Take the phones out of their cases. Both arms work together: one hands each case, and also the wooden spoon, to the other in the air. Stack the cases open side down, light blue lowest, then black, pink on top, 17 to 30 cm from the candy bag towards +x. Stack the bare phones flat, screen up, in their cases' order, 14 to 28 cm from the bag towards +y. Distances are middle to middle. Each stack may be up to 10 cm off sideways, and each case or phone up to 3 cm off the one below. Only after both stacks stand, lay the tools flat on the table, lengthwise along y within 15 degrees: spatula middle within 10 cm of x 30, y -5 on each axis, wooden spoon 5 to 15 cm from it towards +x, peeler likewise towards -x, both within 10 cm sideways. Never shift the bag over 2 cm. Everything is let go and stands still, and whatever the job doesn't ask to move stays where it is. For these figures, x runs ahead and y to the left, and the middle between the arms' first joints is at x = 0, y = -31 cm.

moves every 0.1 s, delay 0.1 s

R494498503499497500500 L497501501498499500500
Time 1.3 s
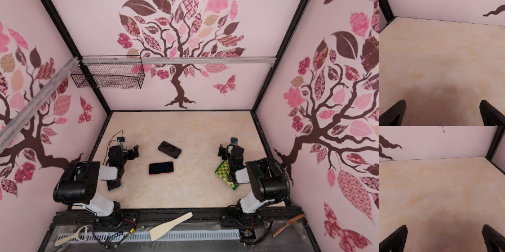C550 R561702378505534594600502494093 L406706378496545589600497506093

R488496505499494499500 L495502502495498500500
R472489512498485498495 L487502502489496499500
R456478519499477498495 L480498504485494499500
R440466519499468498493 L475493498480493498500
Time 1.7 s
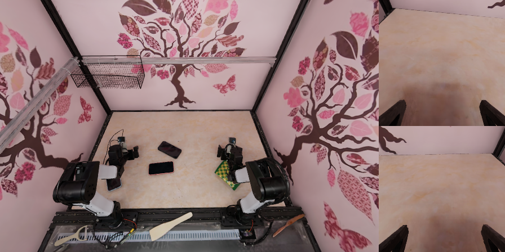C550 R557702379498538593600501501090 L405708378495552585600497508093

R431462514498463497500 L475493489475492497500
R427461501497459497493 L476495474470492496500
R427461491495458497495 L478496462467492495500
R430458478495457497493 L481501445463491494500
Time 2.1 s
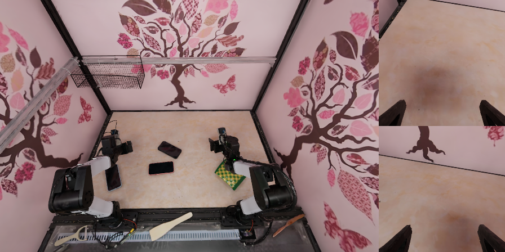C550 R538689385467537587594499535081 L396702379489567574598497517093

R432454469496457498495 L483504432460491492500
R437449457497457500493 L487509416455490489500
R441446448498457501500 L490510404452489487500
R449444440498459502493 L499510400453489486500
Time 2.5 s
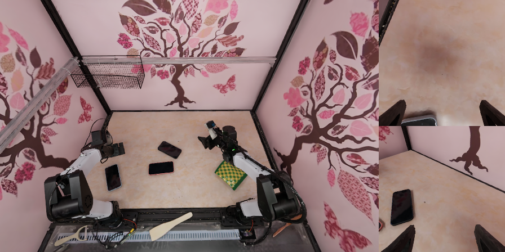C550 R518673379436538567572499570072 L388701363488588545595497530093

R456443435499460503500 L506508401454490485500
R469456443498468503500 L510516423465494487500
R479468453498476502500 L509523445474496490500
R488485468497485501500 L508526465483499494500
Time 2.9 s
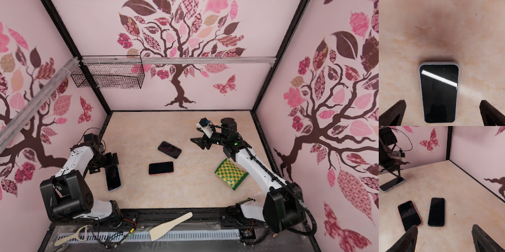C550 R505656365416534541543498590067 L387703341496599511591499541093

R494493480497491500500 L508525475488500496500
R497494488498494500500 L505515483493501497500
R497491491500496501500 L503507490496501499500
R497490494501497501500 L502504492496501499500
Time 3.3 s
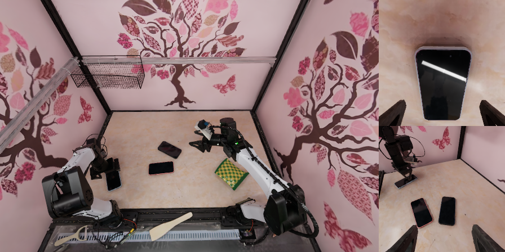C550 R503655360413536533536502593067 L389709336500600502591499542093

R498490495501497501500 L502504491496501498500
R498490495501497501500 L503504489495501498500
R498490495502497501500 L503504489495500498500
R498490496502498501500 L503504489495500498500
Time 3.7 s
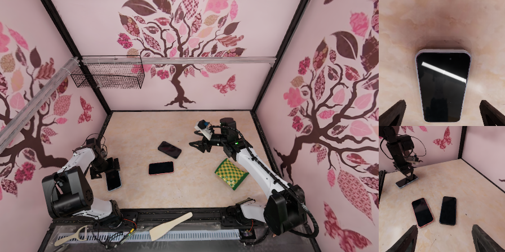C550 R503655359413536532535502594067 L389709336499600503591499542093

R498490496 L503504489495500498500
R498490496 L503504488495500498500
R498490496 L503504488495500498500
R498490496 L504504488494500498500
R498490496 L504503489495501498500
R498491497 L504503489495501498500
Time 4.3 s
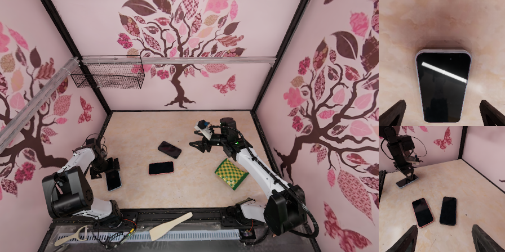C550 R503655359412536532535502594067 L389709336499600503591499542093

R499495497 L504503489495500498500
L504503489495500498500
L504503489495501498500
L504503489495501498500
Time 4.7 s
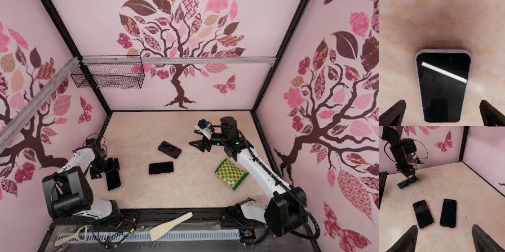C550 R503652358412535532534501594067 L389709336499600503591499542093

L504503489495500498500
L504503489495500498500
L504503489495500498500
L504503489495501498500
L504503489495501498500
L504503489495501498500
L504503489495500498500
L504503489495500498500
L503503490495500498500
L502502492496500499500
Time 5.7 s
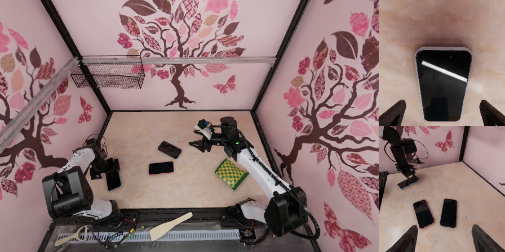C550 R503653358412535531534501594067 L389710335500600502591499542093

L502502493496500499500
L502502493497500499500
L502502493497500499500
L502504495497501499500
L502506497497501499500
L502508500497501499500
L501509502
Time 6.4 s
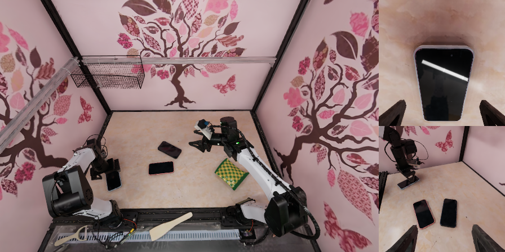C550 R503653358412535531534501594067 L389710335501600500591499542093

L501507502
L501507503
L501508503
L501508502
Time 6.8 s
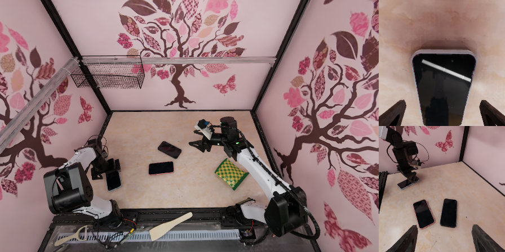C550 R503653358412535531534501594067 L389713336501600500591499542093

L502509500
L502509498
L502509498
L502510498
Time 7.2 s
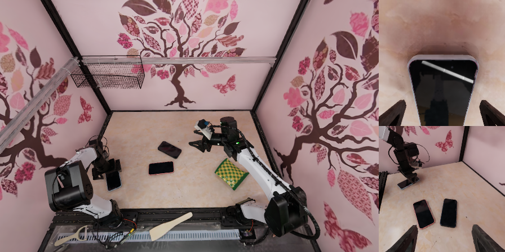C550 R503653358412535531534501594067 L389715336501600500591499542093

L502510499
L502509498
L502509499
L502510499
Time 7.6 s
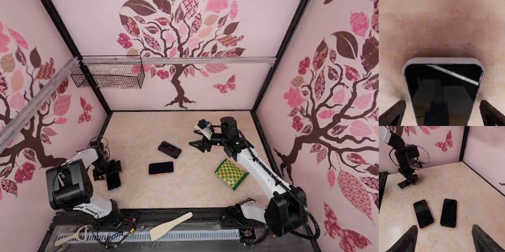C550 R503653358412535531534501594067 L389717336501600500591499542093

L502510499
L502510498
L502511498
L500500500500500500500
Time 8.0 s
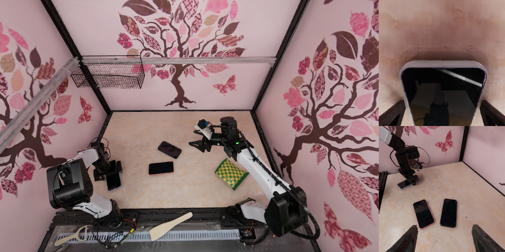C550 R503653358412535531534501594067 L389719336500600500591500541093

hold
L500499500
hold
L501499500500500500460
L501499500500500500460
L501500500500500500460
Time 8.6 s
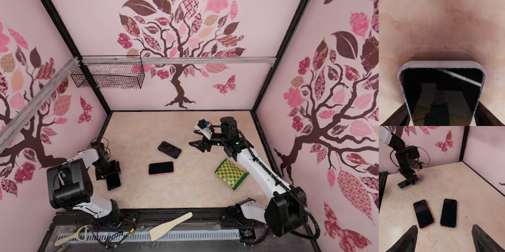C550 R503653358412535531534501594067 L388719337500600500591500541074

L501500499500500500460
L501500499500500500460
R497501500501500502500 L501493500
R493500500502500504500 L501485500
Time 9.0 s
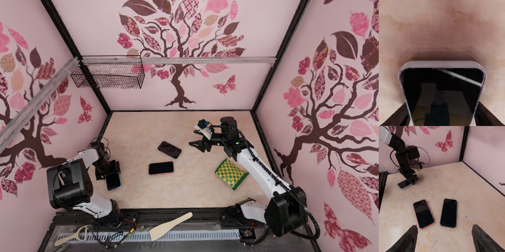C550 R503653358412535531534501594067 L388718337500600500591500541074

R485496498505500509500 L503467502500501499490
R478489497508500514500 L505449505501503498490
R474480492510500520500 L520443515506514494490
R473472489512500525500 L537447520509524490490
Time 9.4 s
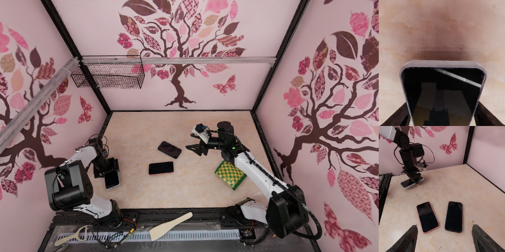C550 R498656355409529528530502595067 L388710339500600501592500540063

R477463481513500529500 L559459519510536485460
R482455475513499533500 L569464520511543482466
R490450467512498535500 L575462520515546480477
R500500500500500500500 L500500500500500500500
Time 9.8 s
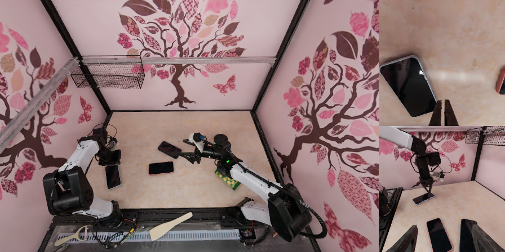C550 R489655345403507523523503597067 L404698347514598510599485506001

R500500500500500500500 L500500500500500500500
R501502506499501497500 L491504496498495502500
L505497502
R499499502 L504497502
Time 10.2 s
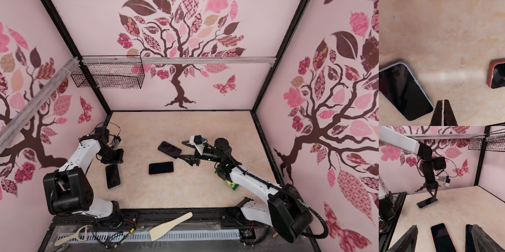C550 R489655343402504521521503598067 L406698347516598511599483501000

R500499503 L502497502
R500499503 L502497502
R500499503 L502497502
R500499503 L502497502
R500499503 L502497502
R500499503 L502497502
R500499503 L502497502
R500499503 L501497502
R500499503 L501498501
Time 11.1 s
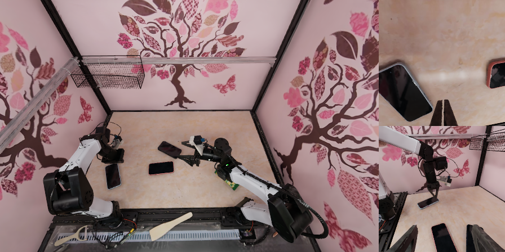C550 R489655343402504521521503598067 L406697348517598511599483500000

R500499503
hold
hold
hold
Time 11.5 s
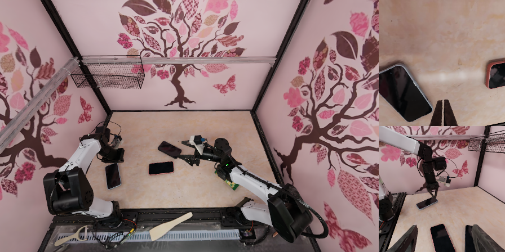C550 R489654343403503522522503597067 L406697348517598512599483500000

hold
L494501497498496501514
L488503495496493503514
L472506488492483507540
L456510482488474510540
L450517478486470512540
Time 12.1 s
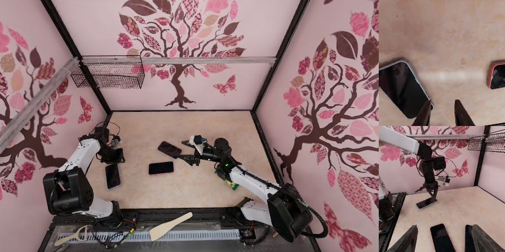C550 R489654343403504522522503597067 L403697347514598510599485508037

L453522476486472512540
L469528481489481510533
L481534484492487507516
L490532489494493505500
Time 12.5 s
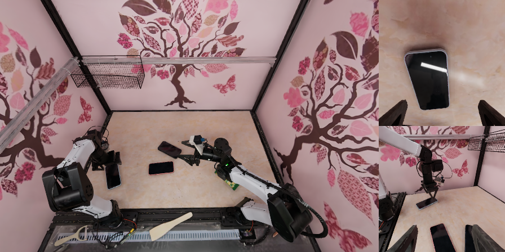C550 R489655343403504522522503597067 L392703342504600501595495532090

L492525494497495504500
L492516497499497503500
L493511497499498503500
L494509495498498502500
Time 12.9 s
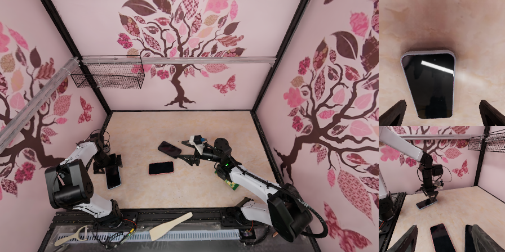C550 R489655343403504522522503597067 L391708341503600500593497535092

L495508493497498502500
L496508492497498502500
L496508492497498502500
L496508492497498502500
L496508491497498502500
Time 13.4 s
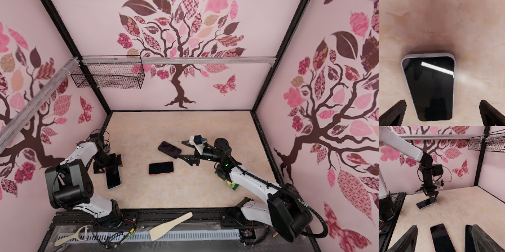C550 R489655343403504522522503597067 L391708342503600501593497535092

L496507491496498502500
L496507491496498502500
L496507492497498502500
L496507492497498502500
L496507492497498502500
L496507492497498502500
L496507492497498502500
L496505493497499501500
L497503496
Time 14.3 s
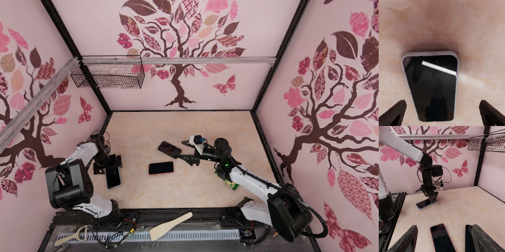C550 R489655343403504522522503597067 L391710341502600499593499536092

L498502497
L499502498
L499502498
L499502498
L500501498
L500502498
L500501498
L500501498
L499503498
L497506497499499500500
L496508496
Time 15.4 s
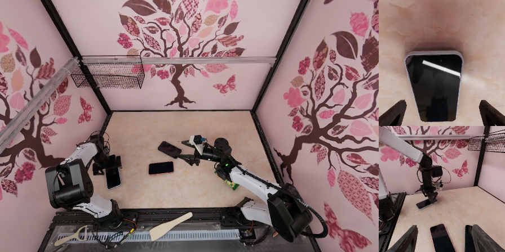C550 R489654343403503522522503597067 L390710340501600499593499537092

L495509496
L496507498500499500500
L497507499
L497508499
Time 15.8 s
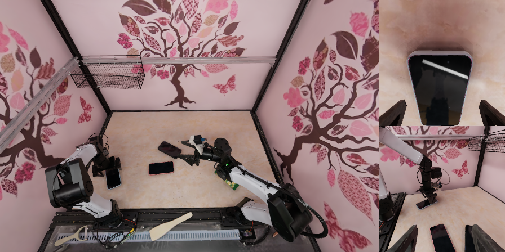C550 R489654343403503522522503597067 L389713339501600498592499540092

L498507499
L499508500
L499508501
L500508501
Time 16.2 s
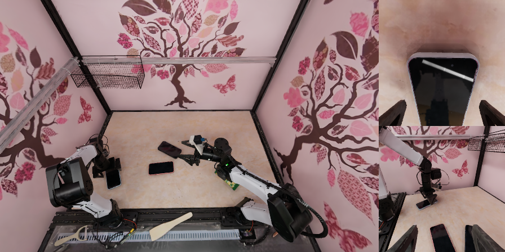C550 R489654343403503522522503597067 L388715339501600498591499540092

L500509500
L500509500
L500508500
L500508501
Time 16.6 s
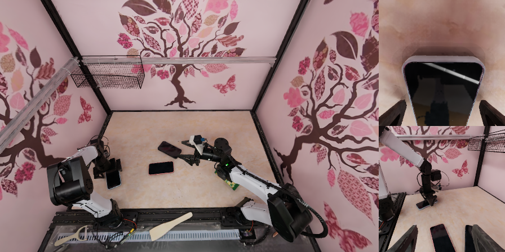C550 R489654343403503522522503597067 L388717338501600498591499540092

L500508501
L500508501
L500509500
L500500500500500500500
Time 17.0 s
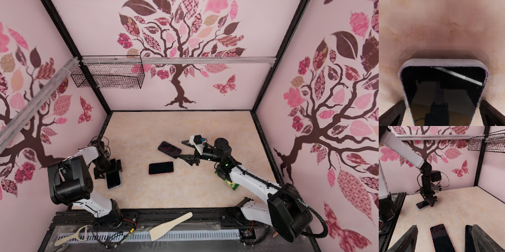C550 R489654343403503522522503597067 L388719339501600498591500540092

hold
L500499500
hold
L500499500500500500460
L500499500500500500460
L500499500500500500460
L500499500500500500460
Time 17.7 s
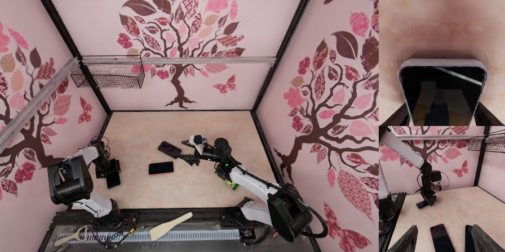C550 R489654343403503522522503597067 L388719339501600498591499540074

L500499500500500500460
R499495497501500504500 L500492501
R499489494503500507500 L500485501
R500476483505499516500 L502467503501502499490
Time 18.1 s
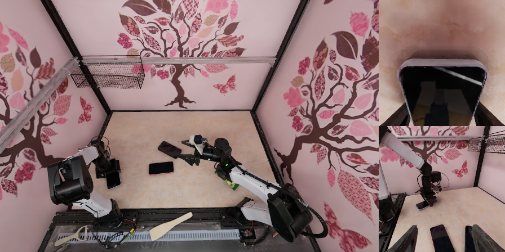C550 R488653343402502522522502597067 L388718338502600498591499540074

R501469472506498523500 L504449506502504499490
R504471470505498523500 L519442517507514495490
R508467474506499522500 L537445521510524491490
R509473484505500516500 L558455523513536485490
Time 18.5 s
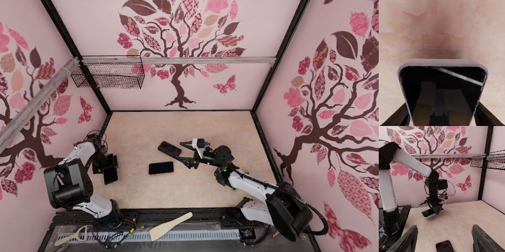C550 R487647337403484519519502598067 L389707342502600501593498536074

R508483490503501510500 L572460524515544481490
R506494494501501505500 L578457523518548479490
R504501496 L581452523521550478490
R503505497 L583447517524550477490
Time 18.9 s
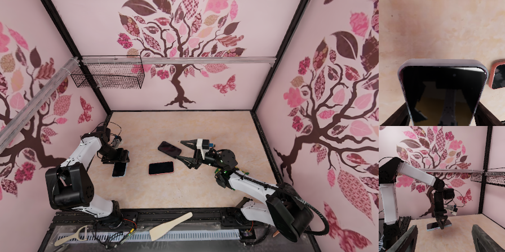C550 R489640334405473517518499598067 L408697349519598508598481496074

R503507497 L584444511525550476490
R502508497 L585440502526550475490
R502508498497501500500 L585437496527550474490
R502508498497501500500 L584433487528550472490
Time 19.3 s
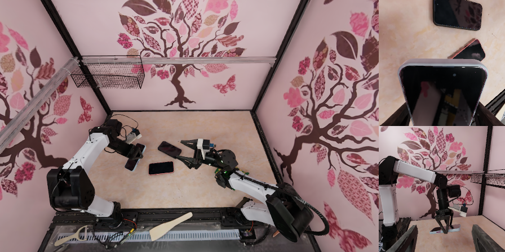C550 R489639334406472517518498598067 L431686353543590510579469447074

R502508498 L582430480529550471490
R502509498497501499500 L579426471530549469490
R502509498497501499500 L577423464530549467490
R502509498 L569422457529547465490
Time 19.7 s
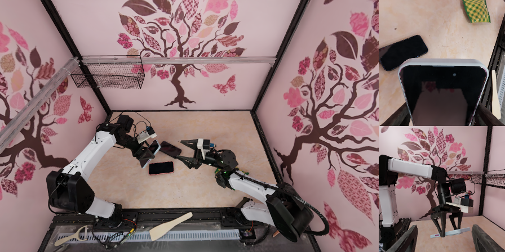C550 R489639334406471517518499598067 L454672348564577503538471412074

R502509498 L563422453528545465490
R502509498 L547432459523536469490
R502509498 L535441465518528473490
R501508499 L521455477513518479490
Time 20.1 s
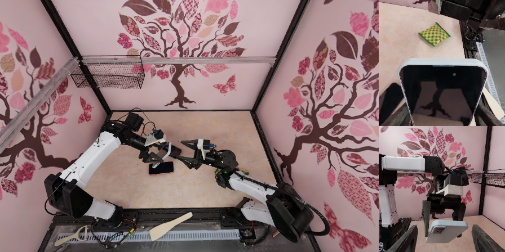C550 R489640334406472517518499598067 L471658337579561488495487401074

R501505499 L513464484509512483490
R500503500 L509469489507508486490
R500502500 L508471490506507487490
R500502500 L507471491506506488490
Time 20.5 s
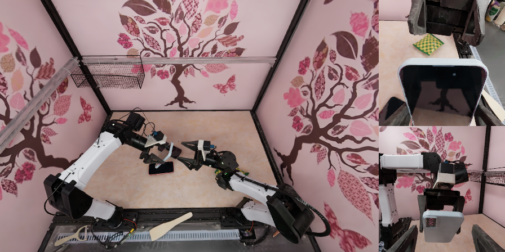C550 R490641333406472518519500598067 L473655335581556484487491401074

R500503500 L507472491505506488490
R500503500 L507472491505506489490
R500503500 L507472491505506489490
R500503500 L507472492505505489490
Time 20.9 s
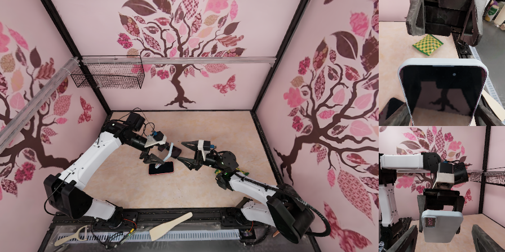C550 R490641333406472518519500598067 L473654334581556484486492401074

R500503500 L507473492505505489490
R500502500 L507473492505505489490
L507473492505505489490
L507474492505505489490
